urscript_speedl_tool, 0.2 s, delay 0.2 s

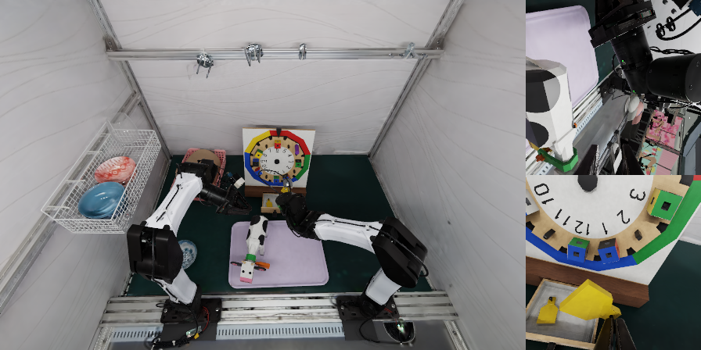R 117 725 500, 3 42 91, 97 -24 8, 5. L -53 628 372, 86 47 -18, 47 -88 -6, 17. Camera 881, 0 77 64, 100 0 0

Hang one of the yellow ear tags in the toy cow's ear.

speedl(in_tool([0.037, 0.011, -0.053, -0.02, 0.41, 1.35]), a=5) # right
rq_move(255) # right
speedl(in_tool([0.045, 0.194, 0.096, -0.06, -0.02, -1.28]), a=5) # left
rq_move(208) # left
